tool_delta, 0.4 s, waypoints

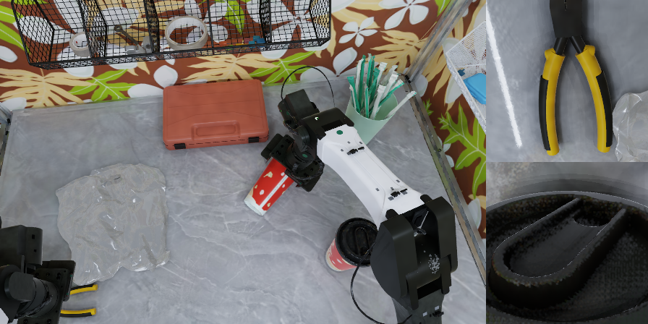R 97 750 339, -22 97 8, 78 22 -59, 90. L -354 726 48, -8 100 1, -1 -1 100, 90. Camera 799, 0 90 44, 100 0 0

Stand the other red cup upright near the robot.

R500497505501499500491 L500500500500500500501
